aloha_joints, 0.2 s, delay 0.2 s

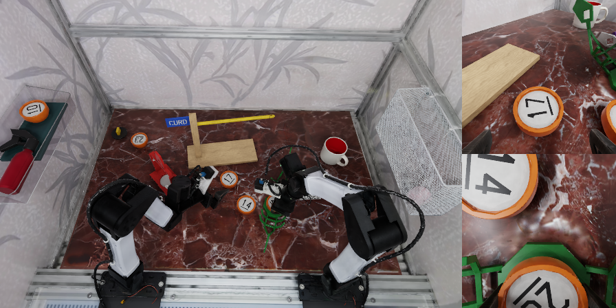R joints 22 95 51 -35 -14 -50, 272 -154 31, 9 30 -95, 95 -30 0, 68. L joints -30 106 25 61 16 6, 331 57 64, 64 -69 -34, -74 -68 0, 87. Camera -146 6 945, 57 0 -82, 2 -100 1
[-0.522, 1.853, 0.437, 1.059, 0.277, 0.101, 0.91, 0.376, 1.664, 0.892, -0.608, -0.251, -0.869, 0.71]

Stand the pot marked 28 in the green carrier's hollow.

[-0.522, 1.853, 0.437, 1.059, 0.277, 0.101, 0.92, 0.377, 1.664, 0.892, -0.608, -0.248, -0.863, 0.63]
